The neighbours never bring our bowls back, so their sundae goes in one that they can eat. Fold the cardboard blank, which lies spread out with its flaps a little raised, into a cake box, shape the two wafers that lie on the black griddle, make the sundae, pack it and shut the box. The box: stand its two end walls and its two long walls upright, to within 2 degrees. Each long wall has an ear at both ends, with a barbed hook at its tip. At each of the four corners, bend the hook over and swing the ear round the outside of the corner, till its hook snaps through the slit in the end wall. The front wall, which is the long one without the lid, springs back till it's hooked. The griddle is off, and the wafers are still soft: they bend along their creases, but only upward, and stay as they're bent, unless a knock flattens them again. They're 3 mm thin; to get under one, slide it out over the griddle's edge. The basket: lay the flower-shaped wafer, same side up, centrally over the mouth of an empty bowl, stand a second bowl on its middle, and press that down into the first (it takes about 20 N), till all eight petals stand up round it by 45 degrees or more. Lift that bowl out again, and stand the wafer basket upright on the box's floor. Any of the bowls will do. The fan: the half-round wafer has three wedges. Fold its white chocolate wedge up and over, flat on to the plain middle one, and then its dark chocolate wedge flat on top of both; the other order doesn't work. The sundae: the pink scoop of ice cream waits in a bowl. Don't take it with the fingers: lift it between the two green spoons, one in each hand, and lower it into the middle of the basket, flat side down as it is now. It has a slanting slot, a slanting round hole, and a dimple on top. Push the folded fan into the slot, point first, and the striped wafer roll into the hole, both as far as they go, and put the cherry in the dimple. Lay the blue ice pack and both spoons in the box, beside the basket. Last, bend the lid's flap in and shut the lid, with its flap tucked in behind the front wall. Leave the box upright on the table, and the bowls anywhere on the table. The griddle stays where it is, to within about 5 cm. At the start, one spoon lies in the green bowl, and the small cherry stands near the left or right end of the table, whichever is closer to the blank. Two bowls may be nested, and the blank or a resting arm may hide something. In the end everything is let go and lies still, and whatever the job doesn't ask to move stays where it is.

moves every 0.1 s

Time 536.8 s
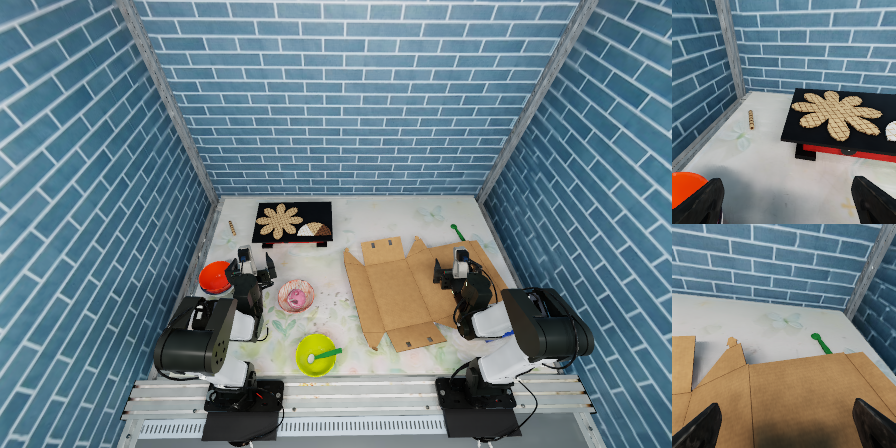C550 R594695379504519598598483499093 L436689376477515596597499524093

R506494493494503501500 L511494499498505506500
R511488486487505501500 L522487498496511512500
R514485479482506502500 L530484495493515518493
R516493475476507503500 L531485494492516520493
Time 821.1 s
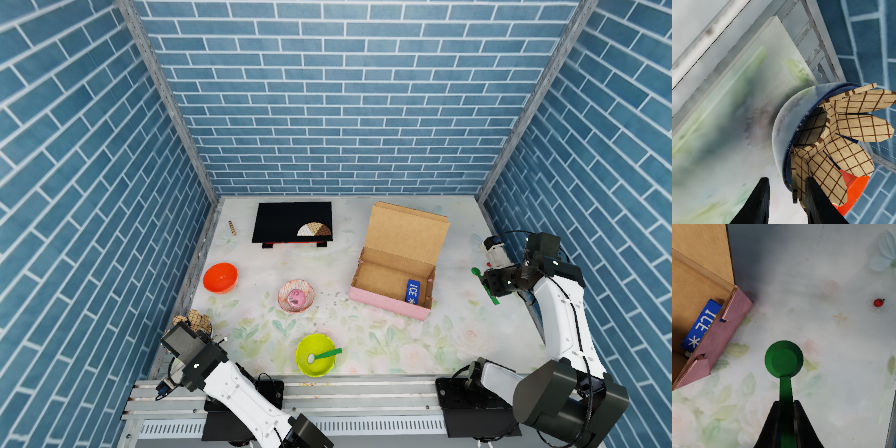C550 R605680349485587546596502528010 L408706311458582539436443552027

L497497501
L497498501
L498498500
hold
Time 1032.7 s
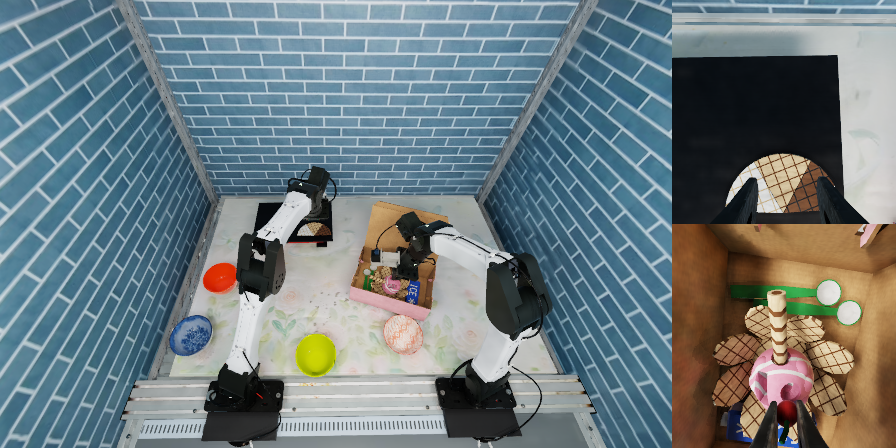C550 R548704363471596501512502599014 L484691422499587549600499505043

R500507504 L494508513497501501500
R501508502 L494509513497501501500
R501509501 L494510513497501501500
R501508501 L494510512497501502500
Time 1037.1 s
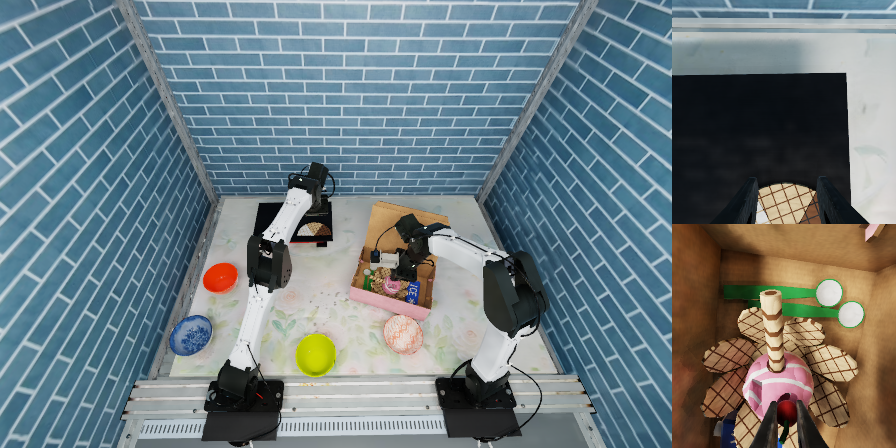C550 R548707364470596501512502599014 L483693429499589547600499505043

R501494505 L498510496497500502500
R501496502 L498509497497500502500
R501498499500500500500 L498509497497500502500
R501498499500500500514 L498509497497500502500
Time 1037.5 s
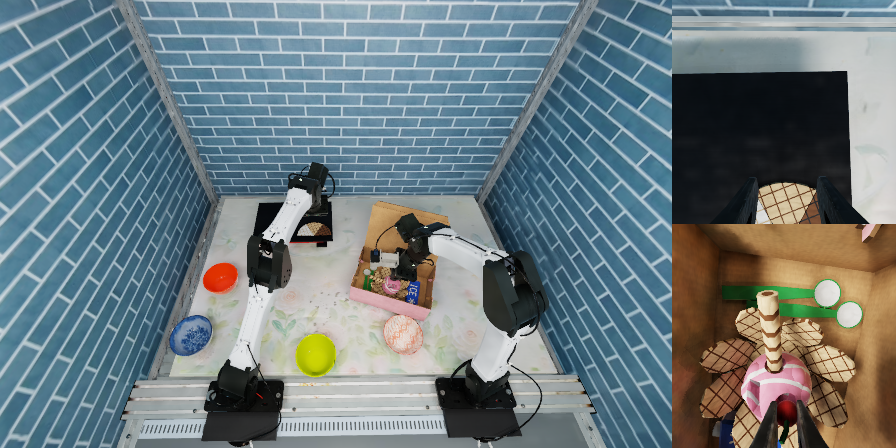C550 R548707364470595502512502599016 L483694428499589546600499505043

R501498499500500500505 L498509497497500501500
R500497500 L498509497497500501500
R501497499 L498509498497500501500
R501497501 L498509498497500501500
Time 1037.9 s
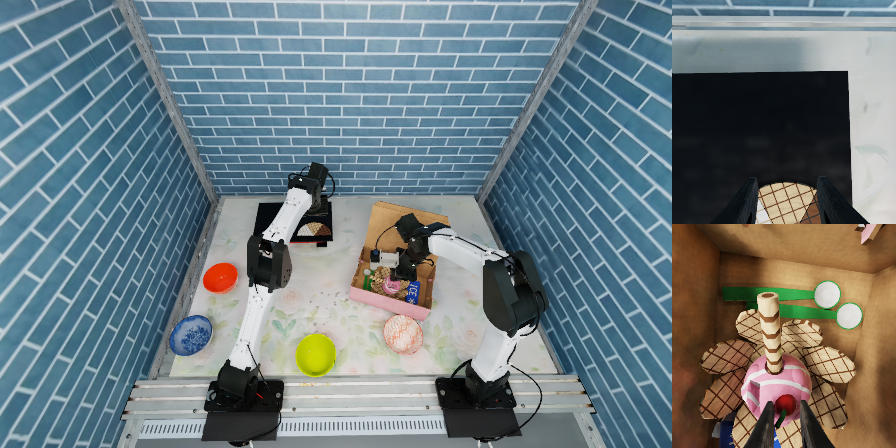C550 R548707364470595501512502599019 L483694428499589546600499505043

R501497501 L499509497497501501500
R501497501 L499509497497501501500
R501497501501500499508 L499510497497501501500
R501497501501500499508 L499510497497500501500
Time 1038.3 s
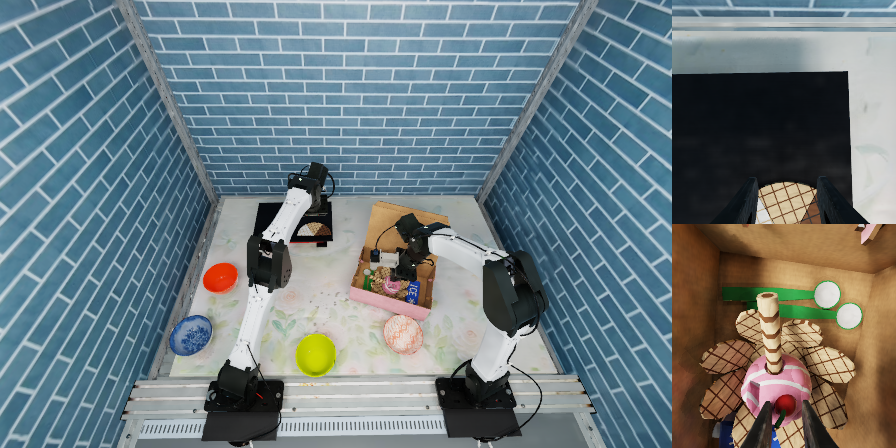C550 R548707364470595501512502599022 L483693428499589546600499505043

R501497501 L499510497497500501500
R501497501 L499510497497500501500
R501497501 L499510497497500501500
R501497501 L499510497497500501500
R502497501 L499513498497500501500
R502497501 L499516498
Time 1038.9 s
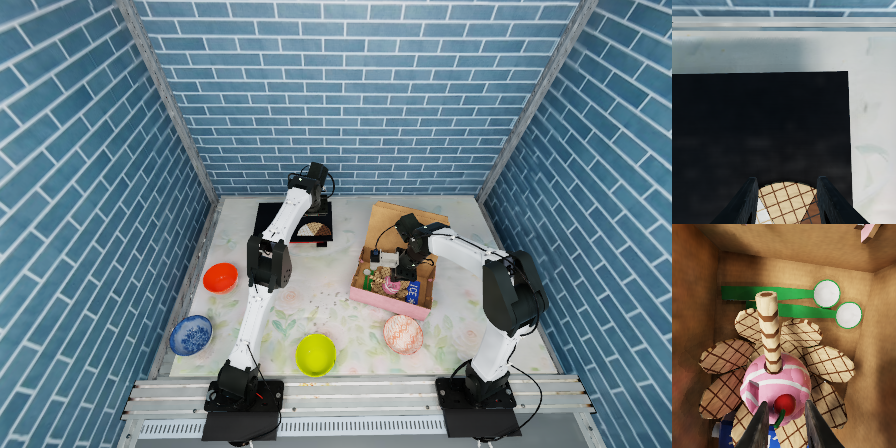C550 R548707364470595501512502599027 L483694428499589546600499505043

R501497501 L499521498
R500497501 L499522499
R500483503503500501500 L500514502
R501470505505500502500 L501503505504500500500
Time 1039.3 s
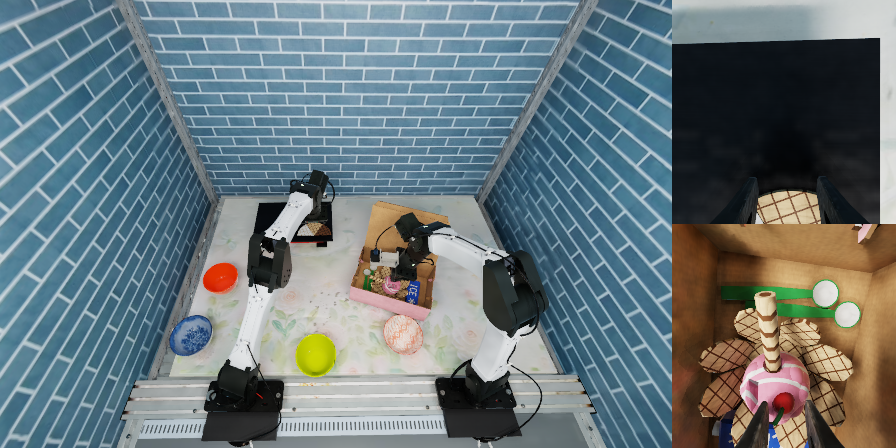C550 R548706365471596502512502599027 L482703426497591540600501505043

R501461503504500501500 L501497507505500499500
R501455501504500501500 L501495506505500499500
R503455498503500501500 L500496504503500500500
R504461494 L500497502
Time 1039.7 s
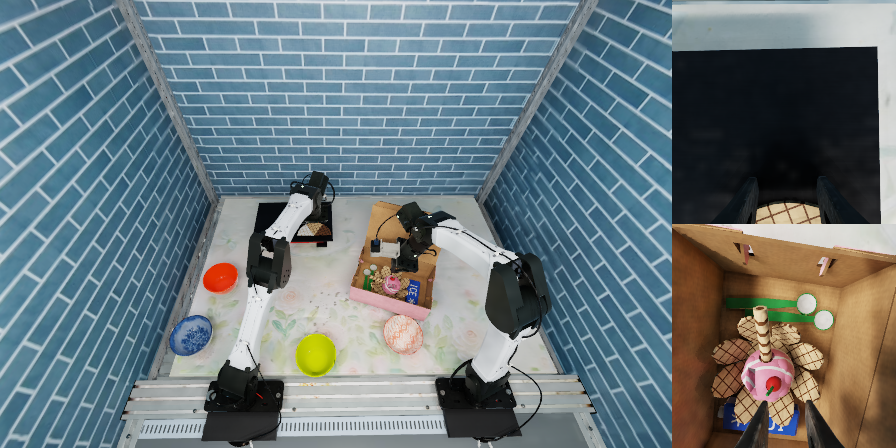C550 R547695367469595505512499599027 L482703428498590543600500505043

R504468493 L500497501
R505473492 L500498501
R504476494 L500498501
R504478495 L500498501
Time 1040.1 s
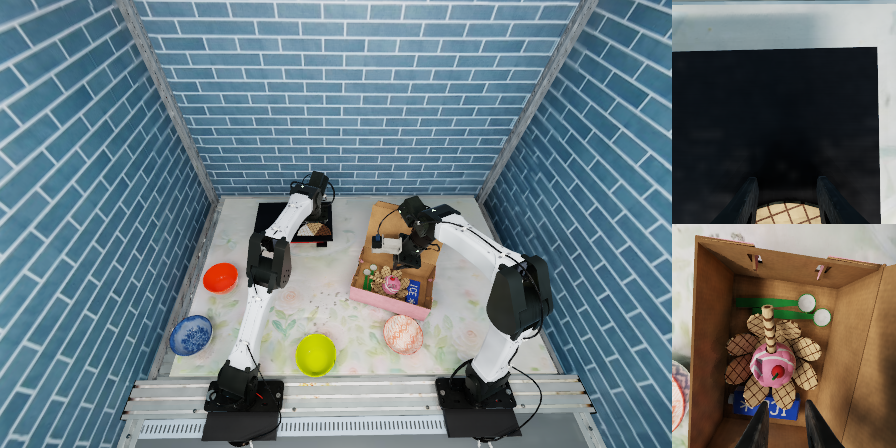C550 R547690366470595503512501599027 L482703428498590543600500505043

R503479496 L499499501
R503482497
R503485497503500501500
R502489497502500501500 L500500499
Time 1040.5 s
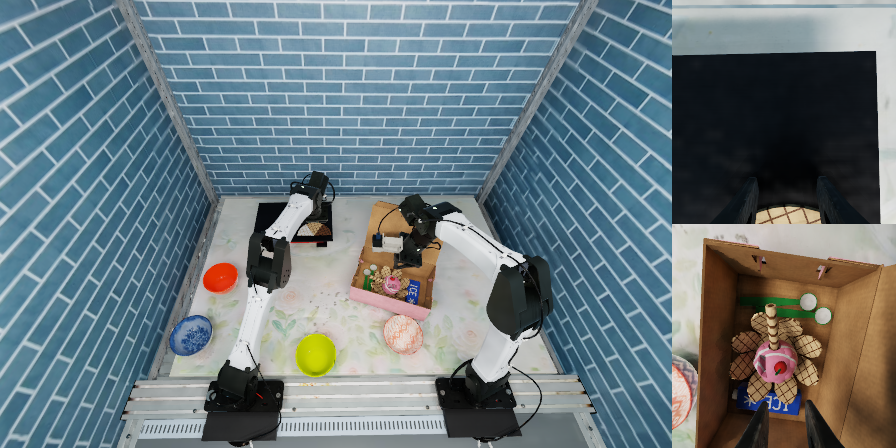C550 R548689365470596502512502599027 L482703428498590544600500505043

R502493496501500500500
R501495496500500500500 L500501498
R501495497 L500501498
R501495497 L500501497
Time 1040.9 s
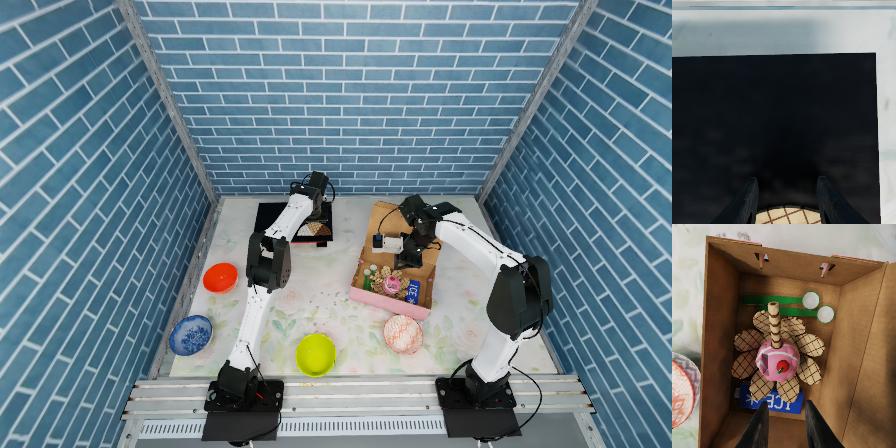C550 R548689365471596501512502599027 L482703428498589545600500505043

R501495498 L500501497
R501494499 L500501497
R501494499 L500501497
R501495498 L500501497
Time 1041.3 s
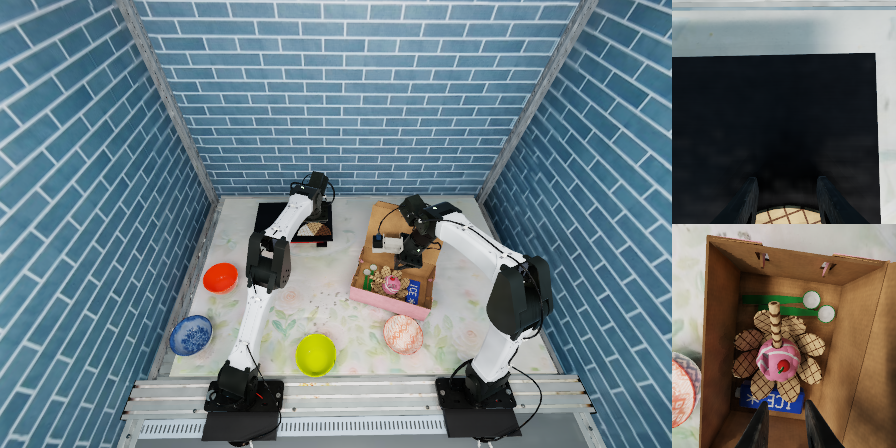C550 R548689365471596501512503599027 L482703428498589545600500505043

R500494499 L500501497
R500494499 L500501497
R500494499 L500501497
R501494499 L500501497
R501494499 L500501497
R501495499 L500501497
R500494499 L500501497
R500494499 L500501497
R500494499 L500501497
R501494499 L500501497
R501494500 L500501497
R500495500 L500501497
R500494500 L500501497
R500494500 L500501497
R500495500 L500501497
R500495500 L500501497
R500495500 L500501497
R500495500 L500501497
R500495500 L500501498
R500495500 L500501497
R500495500 L500499493498501500500
R500496500 L499497489
R500497500 L499497484
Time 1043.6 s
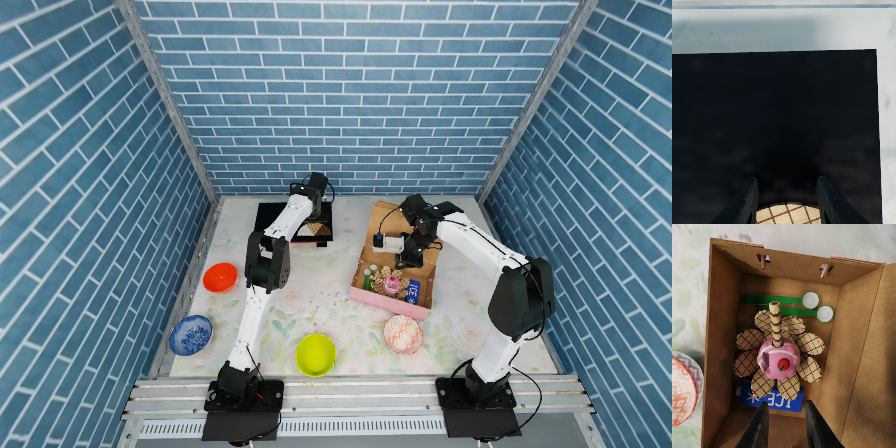C550 R548687364471596502513502599027 L482703428498589545600500505043

L499498482
L500498483
L500498484
L500498485
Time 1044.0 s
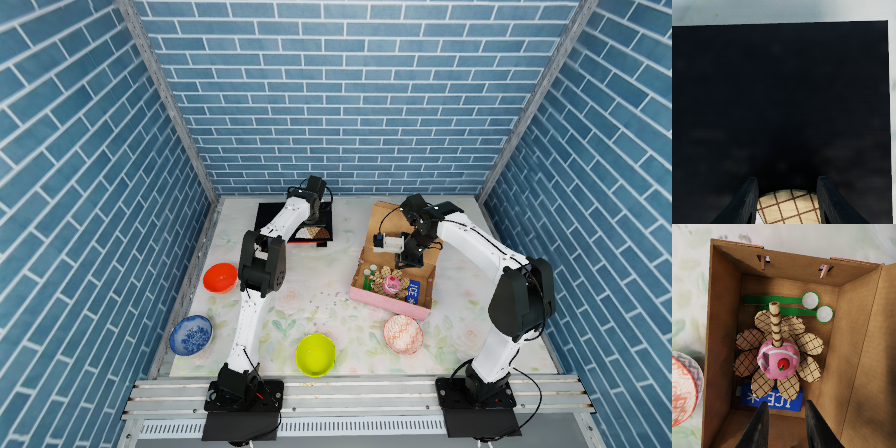C550 R548687364470596502513502599027 L480703422497590544600501505043

L500498484
L501499484
L501499484
L501499484
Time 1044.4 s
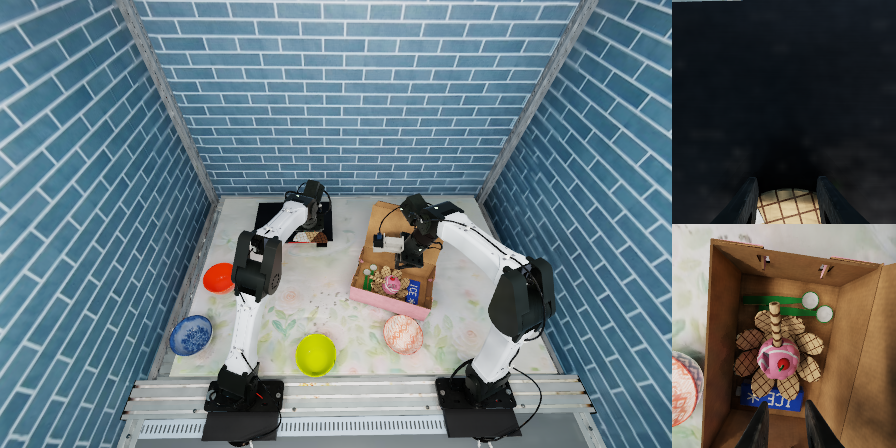C550 R548687364470595502513502599027 L479703417497590544600500505044

L501499484
L502499487
L503499491
L504499493
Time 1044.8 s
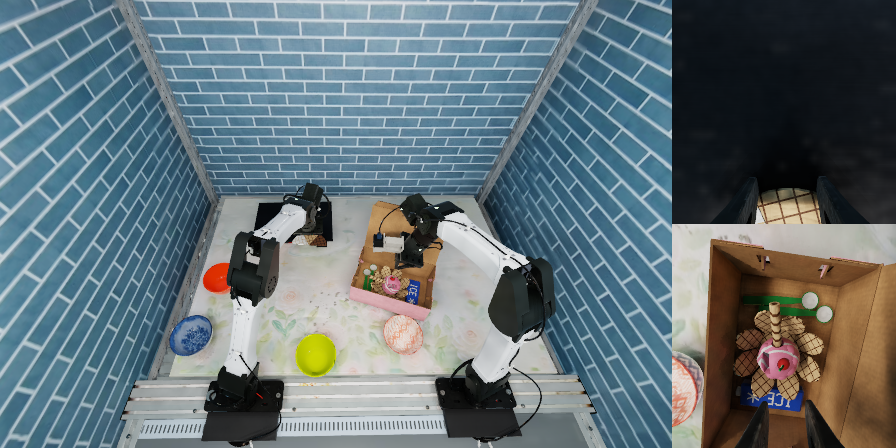C550 R548687364470595502513502599027 L478703415497590544600500505044

L504499494
L504499493
L504499492
L504499493
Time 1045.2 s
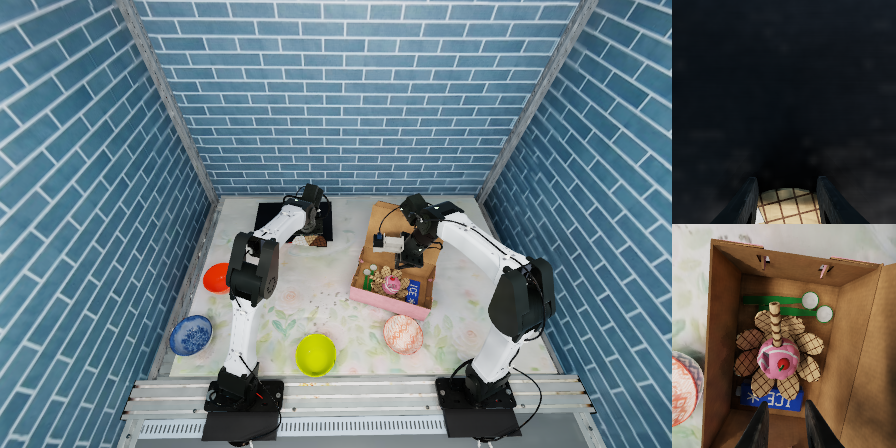C550 R548687364470595502513502599027 L478703414497589545600500505044

L504499493
L503500498
L502502501
L502501501498501500524
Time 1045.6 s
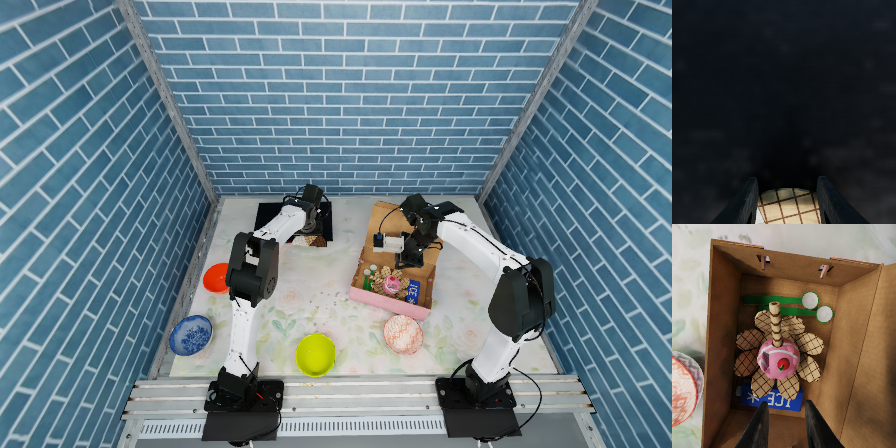C550 R548687364470595502513502599027 L478703414497589545600500505044

L503499501497501500524
L503499504498501500535
L503498508499501499523
L503500509500501499512
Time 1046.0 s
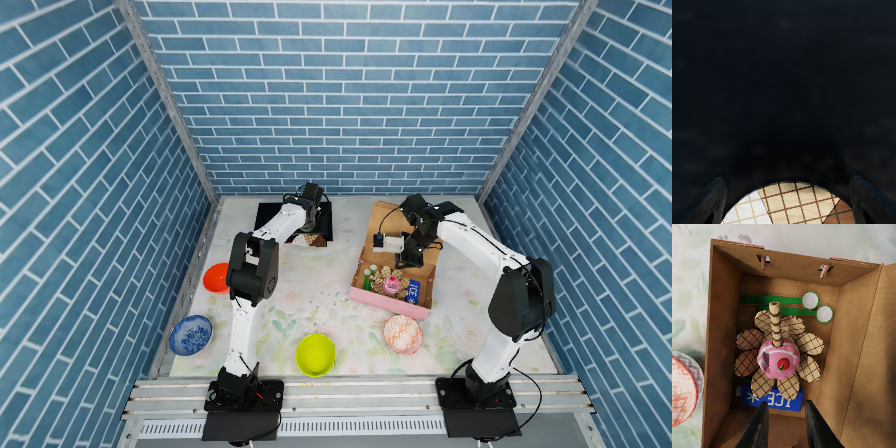C550 R548687364470595502513502599027 L478702413497590543600501505089

L505501508
L504496508
L504490510
L504486511
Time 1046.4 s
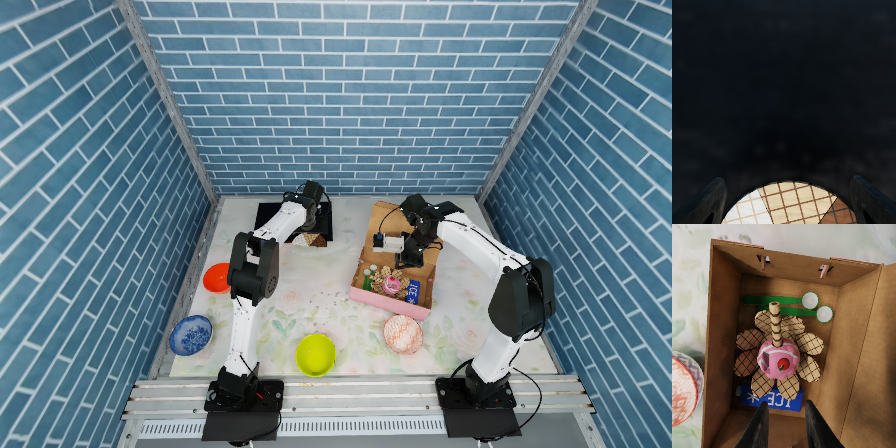C550 R548687364470595502513502599027 L478700414497590542600502505089

L503484510
L504487495501501499490
L506489481502500499490
L506489470503500499483
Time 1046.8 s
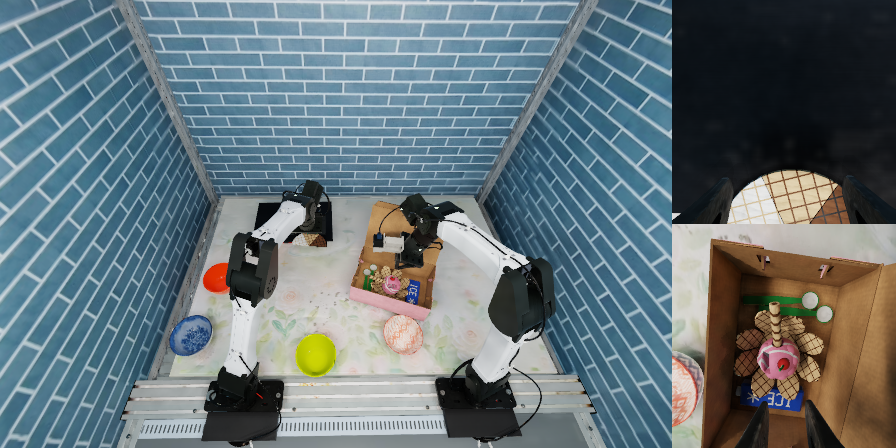C550 R548687364470595502513502599027 L477701409496592539600503504077

L506475471508500498488
L510463481513500497483
L509465486513499497489
L506473494511498497494
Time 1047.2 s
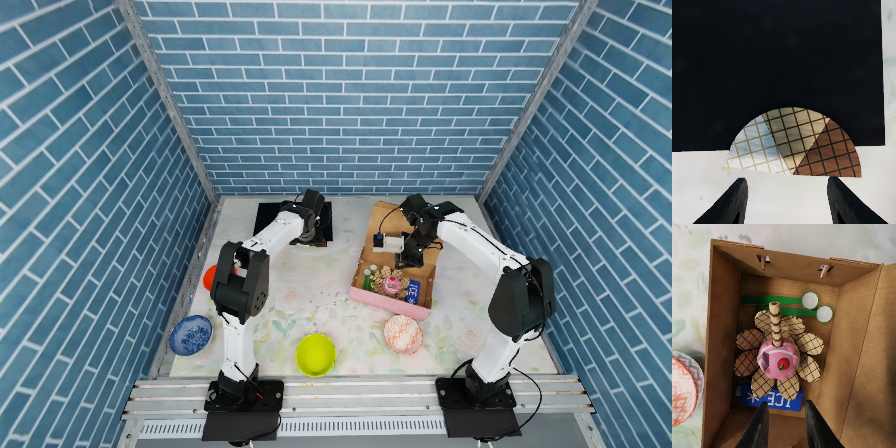C550 R548687364470595502513502599027 L478696398496591542600503503058

L505479495509498498488
L504482496508498498488
L505481496508498498494
L506480498508498497500
